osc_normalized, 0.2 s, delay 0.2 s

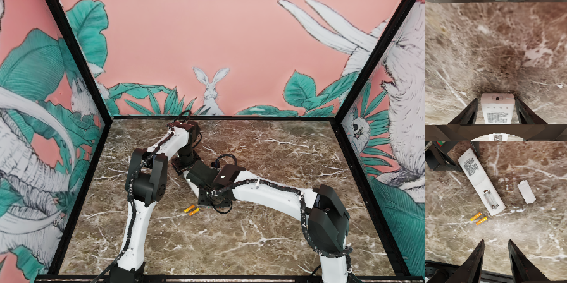R 252 68 109, 25 16 -95, 1 -99 -16, 39. L 422 163 15, -9 -2 -100, 54 -84 -3, 62. Camera -109 61 881, 63 0 -78, 1 -100 0

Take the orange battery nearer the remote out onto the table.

[0.000, 0.000, 0.000, 0.000, 0.000, 0.000, 0.13, -0.002, -0.003, 0.130, 0.000, 0.000, 0.000, -0.41]
